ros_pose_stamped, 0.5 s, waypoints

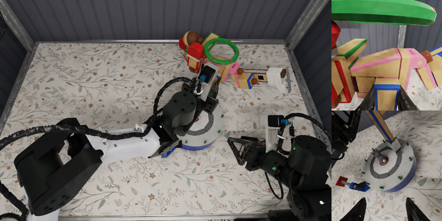R 226 -212 137, 72 52 -46, 27 -82 -51, 57. L 382 -144 217, 81 -59 1, -59 -81 -1, 31. Camera 3 4 709, 49 -2 -87, -1 -100 2
right_pose: {position: {x: 0.2258, y: -0.2115, z: 0.1366}, orientation: {x: -0.854, y: -0.009, z: -0.423, w: 0.302}}
right_gripper: {position: 0.0575}
left_pose: {position: {x: 0.3825, y: -0.1445, z: 0.2169}, orientation: {x: 0.667, y: -0.220, z: 0.678, w: 0.218}}
left_gripper: {position: 0.0307}

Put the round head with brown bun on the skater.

right_pose: {position: {x: 0.2257, y: -0.2117, z: 0.1366}, orientation: {x: -0.854, y: -0.008, z: -0.423, w: 0.302}}
right_gripper: {position: 0.0580}
left_pose: {position: {x: 0.3826, y: -0.1450, z: 0.1904}, orientation: {x: 0.681, y: -0.231, z: 0.664, w: 0.206}}
left_gripper: {position: 0.0000}
